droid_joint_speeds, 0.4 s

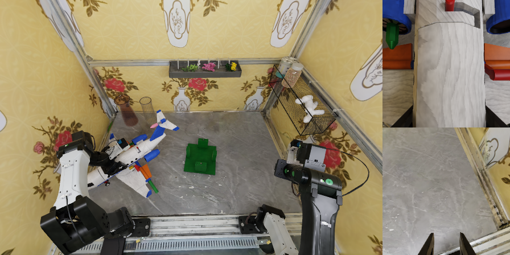R joints -20 43 63 -76 0 0, 162 -363 252, 54 -19 -82, -34 -94 -1, 30. L joints 27 74 66 -74 28 76, 239 338 192, 34 -37 -87, -77 -63 -3, 68. Camera -109 17 849, 64 -1 -77, -2 -100 0

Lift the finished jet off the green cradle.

[0.00, 0.00, 0.00, 0.00, 0.00, 0.00, 0.68, 0.33, 0.05, -0.21, 0.16, 0.00, 0.21, 0.71]
